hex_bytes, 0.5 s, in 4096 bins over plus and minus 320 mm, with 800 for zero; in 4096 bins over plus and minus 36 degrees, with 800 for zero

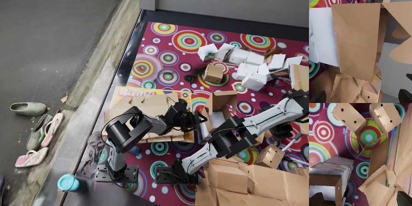R 511 662 283, 21 97 8, 22 3 -98, 92. L 248 776 350, 92 38 9, 38 -92 7, 92. Camera 1067, 2 85 52, 100 -2 0

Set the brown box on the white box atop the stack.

8008008008008008000008018017FF7FB7FD804007
